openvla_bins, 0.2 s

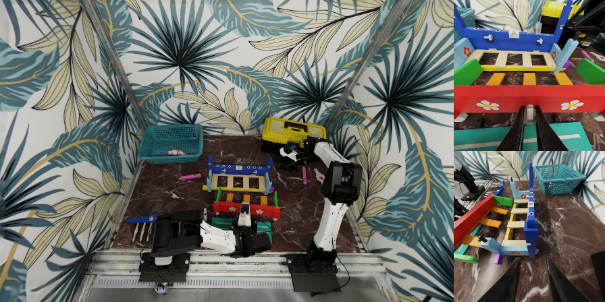R 260 69 922, -88 27 40, 5 -78 63, 41. L 84 282 820, 14 -43 89, 99 4 -14, 17. Camera 893, 2 -63 -78

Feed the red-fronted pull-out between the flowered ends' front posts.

128 128 128 128 128 128 111 124 132 132 135 124 129 0
